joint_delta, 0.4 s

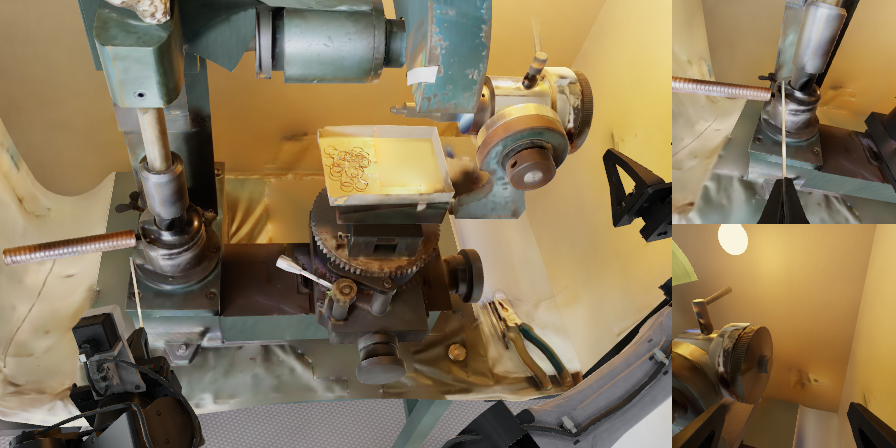R joints -62 78 87 -13 -75 -3, 292 -435 480, 98 22 0, 22 -98 -2, 91. L joints -71 38 36 -38 -66 -51, 206 121 251, 97 1 -26, 7 -97 21, 2. Camera -122 -8 907, 59 -14 -79, -9 -99 11

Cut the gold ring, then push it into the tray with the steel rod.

R500500500500500500501 L582440404515570535498
